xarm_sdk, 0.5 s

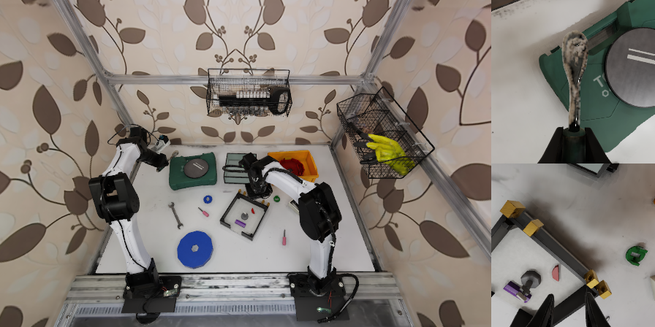R 330 -92 94, 9 3 -100, 27 -96 -1, 32. L 503 349 126, 39 -23 -89, -42 -91 5, 21. Camera -121 -35 885, 63 -1 -78, -1 -100 0
right.set_servo_cartesian([330.0, -92.4, 94.4, -179.7, -5.2, 15.4])
right.set_gripper_position(289)
left.set_servo_cartesian([502.6, 349.1, 125.6, 176.8, -26.4, -23.5])
left.set_gripper_position(188)

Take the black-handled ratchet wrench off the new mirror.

right.set_servo_cartesian([293.5, -76.0, 84.2, -179.7, -0.2, 14.6])
right.set_gripper_position(286)
left.set_servo_cartesian([506.1, 402.8, 90.9, 179.1, -29.8, -7.1])
left.set_gripper_position(93)
